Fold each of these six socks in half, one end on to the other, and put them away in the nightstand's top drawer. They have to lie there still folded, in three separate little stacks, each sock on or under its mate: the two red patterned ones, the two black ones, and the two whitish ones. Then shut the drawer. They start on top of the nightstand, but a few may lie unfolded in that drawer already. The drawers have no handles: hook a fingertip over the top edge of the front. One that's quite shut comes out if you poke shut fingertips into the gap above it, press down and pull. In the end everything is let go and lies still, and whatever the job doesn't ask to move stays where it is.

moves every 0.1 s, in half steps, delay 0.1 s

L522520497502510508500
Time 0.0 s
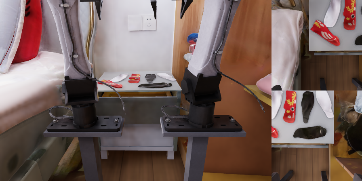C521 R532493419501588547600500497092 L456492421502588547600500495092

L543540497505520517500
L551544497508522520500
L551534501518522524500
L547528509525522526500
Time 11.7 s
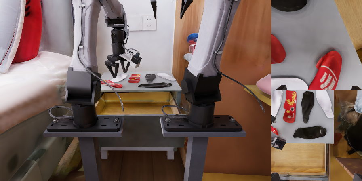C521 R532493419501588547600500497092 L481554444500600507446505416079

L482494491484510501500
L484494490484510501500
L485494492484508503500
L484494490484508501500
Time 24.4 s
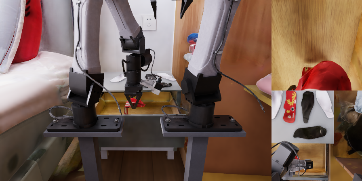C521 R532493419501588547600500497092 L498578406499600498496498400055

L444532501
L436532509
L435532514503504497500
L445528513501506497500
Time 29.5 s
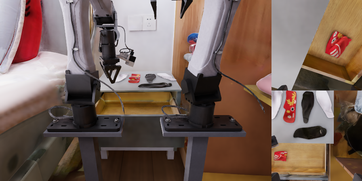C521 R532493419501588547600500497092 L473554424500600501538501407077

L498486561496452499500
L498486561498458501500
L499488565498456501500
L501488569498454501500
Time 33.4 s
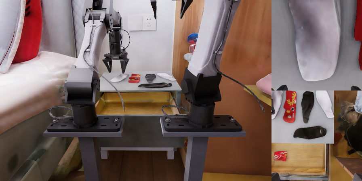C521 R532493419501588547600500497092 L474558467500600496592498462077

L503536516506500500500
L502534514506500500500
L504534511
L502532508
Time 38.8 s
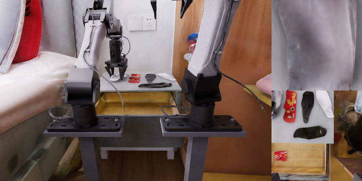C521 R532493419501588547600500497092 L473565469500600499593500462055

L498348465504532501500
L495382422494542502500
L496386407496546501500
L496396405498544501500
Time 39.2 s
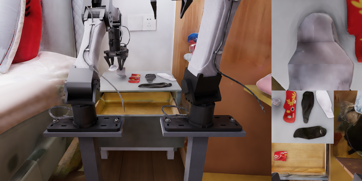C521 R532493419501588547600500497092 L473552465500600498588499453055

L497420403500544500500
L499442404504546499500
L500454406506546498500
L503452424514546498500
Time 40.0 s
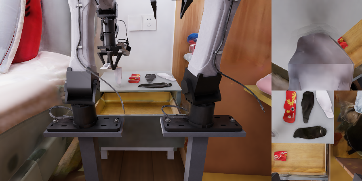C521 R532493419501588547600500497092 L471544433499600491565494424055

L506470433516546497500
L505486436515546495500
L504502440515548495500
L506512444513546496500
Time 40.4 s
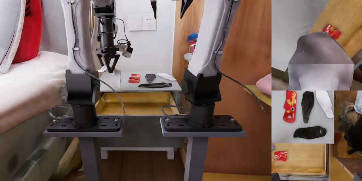C521 R532493419501588547600500497092 L471545419499600492549494413055

L508528460513548496500
L510540478516548497500
L509548489518546497500
L509554501518546497500
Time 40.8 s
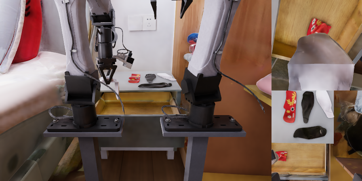C521 R532493419501588547600500497092 L471554408498599490531491405055

L509554514520546496500
L508550520522544495500
L508534525518534497500
L508530525516528497500
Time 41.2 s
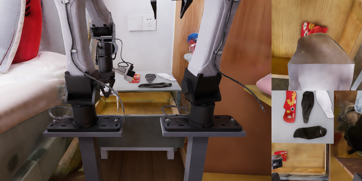C521 R532493419501588547600500497092 L471566405499600492513493401055

L508528525514524498500
L507528517510520497500
L507522515508518498500
L507516515510516497500
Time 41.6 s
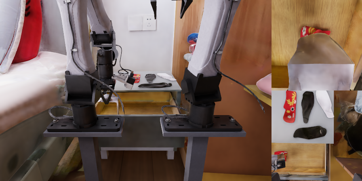C521 R532493419501588547600500497092 L471572406499600494505494400055

L509510514510514497500
L508508512508512498500
L508508512506512498500
L507508510506512498500
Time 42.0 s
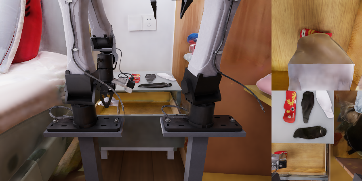C521 R532493419501588547600500497092 L471576406499600496502496400055

L507506508506510498500
L507500510506510498500
L508496512506508498500
L508492512506508498500
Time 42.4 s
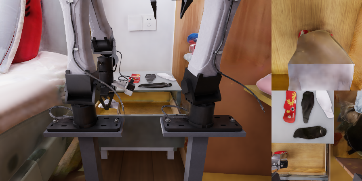C521 R532493419501588547600500497092 L471578406499600496500496400055

L507492508506508498500
L506490506504508499500
L506490506504508499500
L507490508504506499500
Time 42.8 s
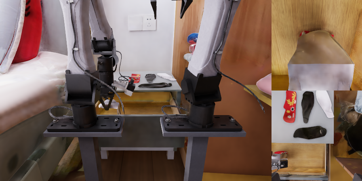C521 R532493419501588547600500497092 L471578406499600497499497400055

L504490507
L504490507
L502490508
L502490508
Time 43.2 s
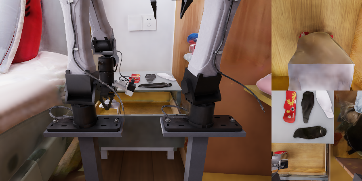C521 R532493419501588547600500497092 L471578406499600497496497400055

L502492506
L501496504
L501496504
hold
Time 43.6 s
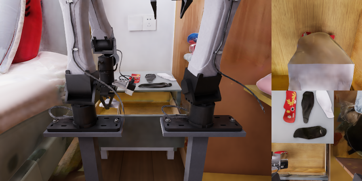C521 R532493419501588547600500497092 L471577407499600498496498400055

hold
hold
hold
L501500496
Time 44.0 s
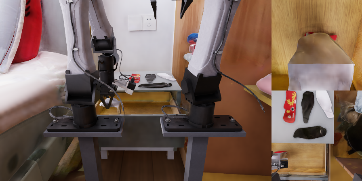C521 R532493419501588547600500497092 L471577407499600499496499400055

L501500496
hold
hold
hold
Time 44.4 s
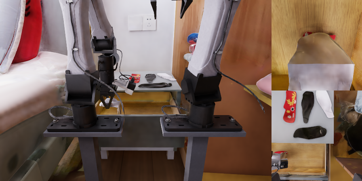C521 R532493419501588547600500497092 L471577407499600498496498400055

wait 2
L527516498
L552530499
L554534498
L557544501500492500500
L563548506502490499500
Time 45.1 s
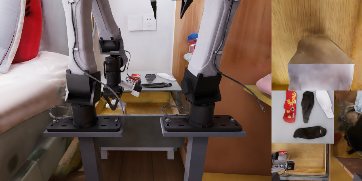C521 R532493419501588547600500497092 L479579406499600497492497400055

L557542507504490499500
L556544512504490499500
L553542515506488498500
L552542517506490498500
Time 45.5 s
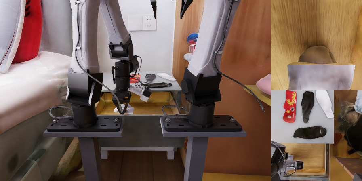C521 R532493419501588547600500497092 L487584404498600496492496400055

L545540515506490498500
L536538516506490498500
L530536516506492498500
L525534513506494498500
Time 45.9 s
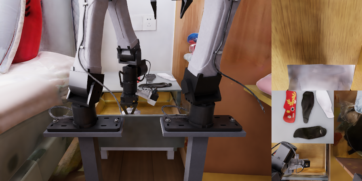C521 R532493419501588547600500497092 L494588405498600496493496400055

L517530514506494498500
L511530509504494499500
L510530512504494499500
L509532510
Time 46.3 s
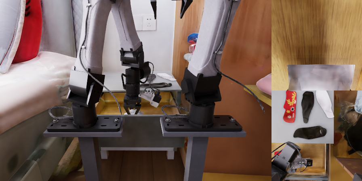C521 R532493419501588547600500497092 L496590405499600497494497400055

L509534510
L510530512
L507526510
L505522511
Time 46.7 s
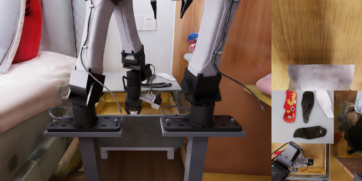C521 R532493419501588547600500497092 L497592405498600497495497400055

L505520509
L505518509
L505518509
L502518508
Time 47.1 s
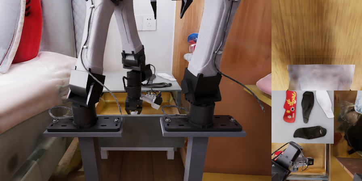C521 R532493419501588547600500497092 L498593405499600497495497400055

L502516508
L502510506
L499504503
L498502501
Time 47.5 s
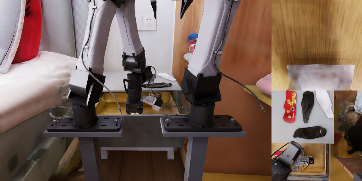C521 R532493419501588547600500497092 L498595406499600498496498400055

hold
L494500495
L494500495
L494500495
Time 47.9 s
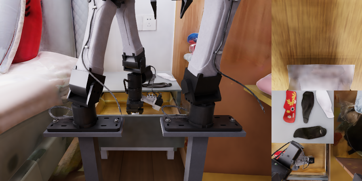C521 R532493419501588547600500497092 L499595407500600499496499400055

L494500495
L494500495
L494500495
L494500495
L494500495
L494500495
L494500495
L496500495
L496500495
L496500495
L496500495
L496500495498500501523
L497500497498500501523
L497500499500500500515
hold
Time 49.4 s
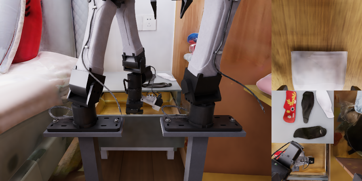C521 R532493419501588547600500497092 L498595406499600499496499400077

hold
hold
L503464503
L503430501
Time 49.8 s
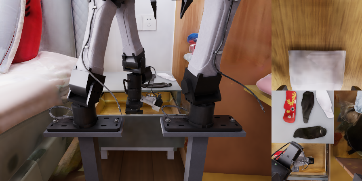C521 R532493419501588547600500497092 L498595406499600498496498400078

L514386504
L528358508
L516364510502484499500
L494382502498468501500
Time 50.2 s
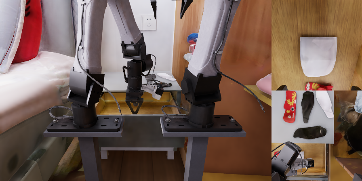C521 R532493419501588547600500497092 L500580407500600500497500400078

L474398498494452502500
L471402507494446502500
L484406536497440499500
L498412555501440497500
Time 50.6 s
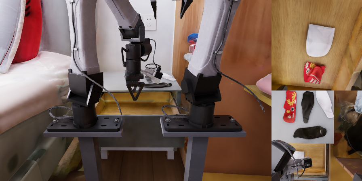C521 R532493419501588547600500497092 L497566408499600498516499401078

L514432571503440497500
L521454575499440498500
L516478552496456499500
L519490555497454499500
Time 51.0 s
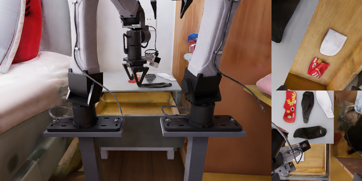C521 R532493419501588547600500497092 L500556419501600501542500409078

L526490563499450498500
L527488561501460497500
L530490568503456495500
L528490571503452495500
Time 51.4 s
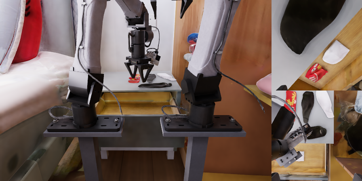C521 R532493419501588547600500497092 L503555427500600500558499419078

L525490561503460497500
L529492566503456497500
L530492570501452497500
L527492561501460496500
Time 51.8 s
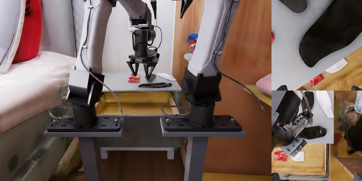C521 R532493419501588547600500497092 L507555435501600500573500431078

L527494567501456496500
L525494568499450496500
L523494560501460497500
L522496556501460497500
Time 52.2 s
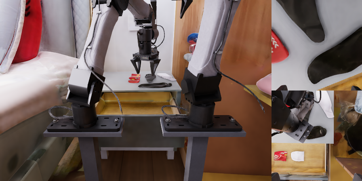C521 R532493419501588547600500497092 L512555446502600502585500447078

L519496548499460498500
L524494557501460497500
L515498541501470497500
L510500531499472498500
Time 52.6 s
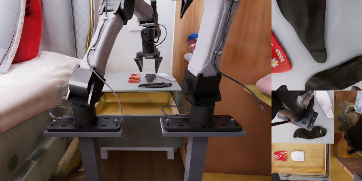C521 R532493419501588547600500497092 L516554454502600503592499462078

L507498529497476499500
L511498536499476498500
L508500533501480497500
L505502524499482498500
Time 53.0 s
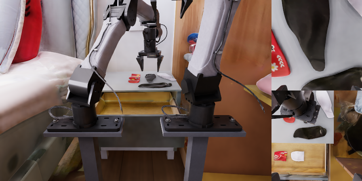C521 R532493419501588547600500497092 L518554458502600503596499471078

L505502522499482498500
L506500527501482497500
L506502525502482499500
L503502522500486500500
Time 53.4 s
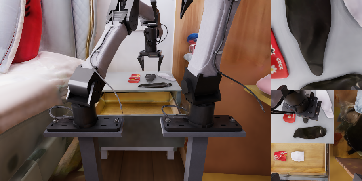C521 R532493419501588547600500497092 L519554460502600503597499477078

L500502515500490500500
L497502511500494500500
L496502508
L497502511
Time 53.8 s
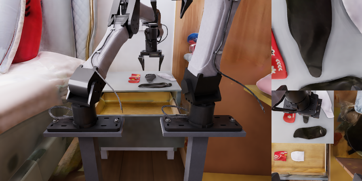C521 R532493419501588547600500497092 L520554461502600502598499480078

L498502513
L500502513
L499504509
L499502504
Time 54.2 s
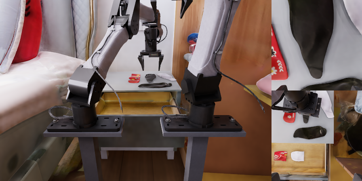C521 R532493419501588547600500497092 L519554462502600502598498482078

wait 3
L497520503500498500500
L494536506498498501500
L492548507496498501500
L492546509
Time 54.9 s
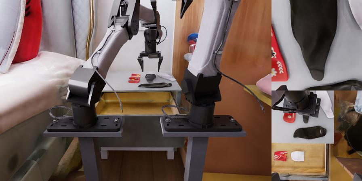C521 R532493419501588547600500497092 L518556462501600501599499483078

L498546507498498501500
L501540504
L504536505498498501500
L504536505
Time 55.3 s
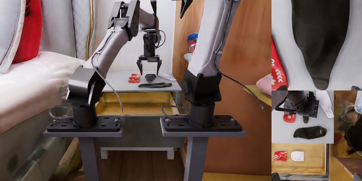C521 R532493419501588547600500497092 L517561463501600499599499484078

L504534505
L504526507
L504522507
L504522505
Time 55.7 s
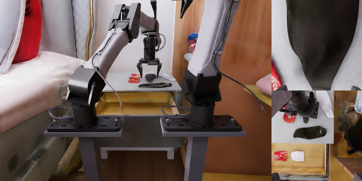C521 R532493419501588547600500497092 L517565463500600498599500485078

L503516503
L504510505
L503510503
L503508503
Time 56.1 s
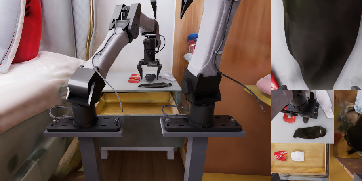C521 R532493419501588547600500497092 L517566463500600498599500485078

L503508503
L503506501
L503504501
hold
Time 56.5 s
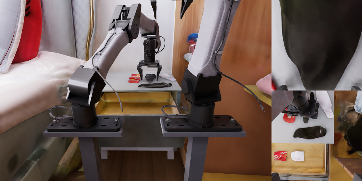C521 R532493419501588547600500497092 L517568463500600498599500485078

L503494503
L501494502
L503494501
L500494500
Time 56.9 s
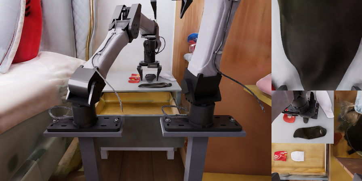C521 R532493419501588547600500497092 L517568463500600498599500485078

L500494500
L500494500
L500494500
L500494500
L500494500
L500494500
L502494499
L500496500
L500496500
L500496500
L500496500
L500496500
L500496500
L500502500
L499508498
L499514496
L499514498
L499514498498500501495
L499512498498500501495
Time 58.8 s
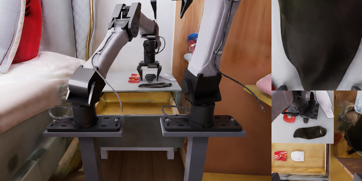C521 R532493419501588547600500497092 L517568463500600499599499485077

L499512498498500501493
L499512498498500501493
L499512498498500501493
L499512498498500501493
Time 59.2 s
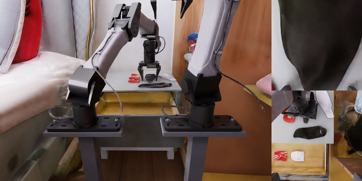C521 R532493419501588547600500497092 L517568463500600499599499485068

L499512498498500501493
L501512497498500501493
L501512497498500501493
L501512496498500501493
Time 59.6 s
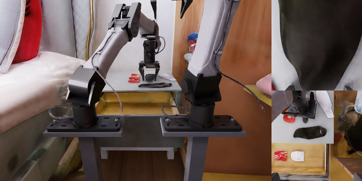C521 R532493419501588547600500497092 L517568463500600499599500485058

L501512496498500501493
L499512496498500501493
L499510496496500501495
L501510496496500501495
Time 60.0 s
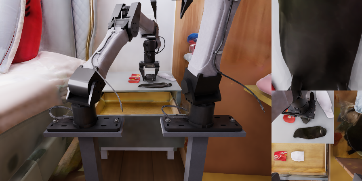C521 R532493419501588547600500497092 L517568463500600500599500485055

L501510496498500501506
L499510498
L499510498
L499510496
L499510498
L499510496
L499510496
L499510496
L499486496
L499462496
L499422498502500499500
L499382498507500496500
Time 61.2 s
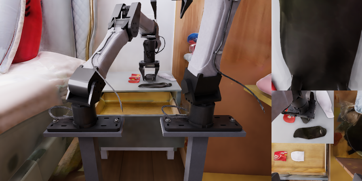C521 R532493419501588547600500497092 L517567463501600500599499485055

L491368486511516495500
L482358474513532496500
L468358451510546497500
L458366431504554501500
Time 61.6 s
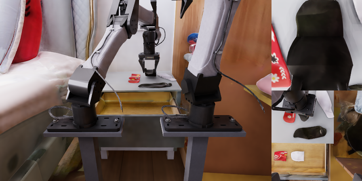C521 R532493419501588547600500497092 L517555463502600503598499478055

L450404415499554503500
L451436409495554504500
L460458425497546503500
L468460437504546499500
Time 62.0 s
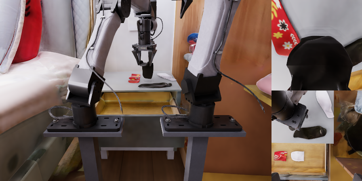C521 R532493419501588547600500497092 L509545449500600498590500456055

L470458442509546495500
L474456451510540493500
L475452453514542491500
L474458449514544491500
